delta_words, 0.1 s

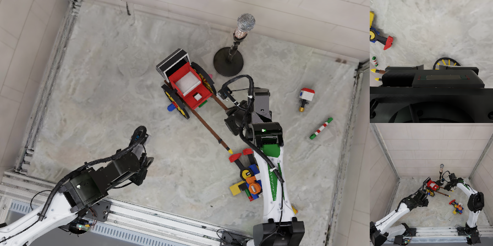R 147 983 167, -32 87 37, -77 -2 -64, 10. L -113 923 15, 49 81 31, -82 31 48, 23. Camera 1139, 0 99 13, 100 0 0

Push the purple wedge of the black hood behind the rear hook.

R right 9 down 1 away 12 tipaway 1 ccw 4 tipright 1 close 10 L right 0 tipaway 0 close 1
